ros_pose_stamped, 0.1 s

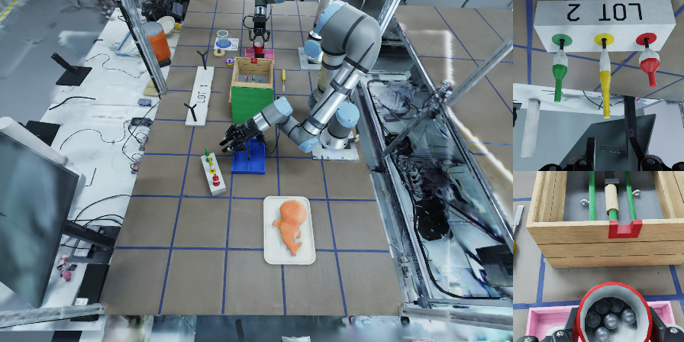R 425 -293 129, 2 59 -81, 100 -4 0, 58. L 576 578 224, 81 32 -49, -37 93 0, 33. Camera 455 1131 1014, -2 -48 -87, -100 -1 3
right_pose: {position: {x: 0.4246, y: -0.2929, z: 0.1286}, orientation: {x: -0.686, y: -0.659, z: -0.224, w: 0.215}}
right_gripper: {position: 0.0581}
left_pose: {position: {x: 0.5755, y: 0.5777, z: 0.2243}, orientation: {x: -0.162, y: 0.849, z: 0.092, w: 0.495}}
left_gripper: {position: 0.0327}

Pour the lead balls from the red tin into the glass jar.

right_pose: {position: {x: 0.4253, y: -0.2936, z: 0.1409}, orientation: {x: -0.686, y: -0.659, z: -0.224, w: 0.214}}
right_gripper: {position: 0.0183}
left_gripper: {position: 0.0325}
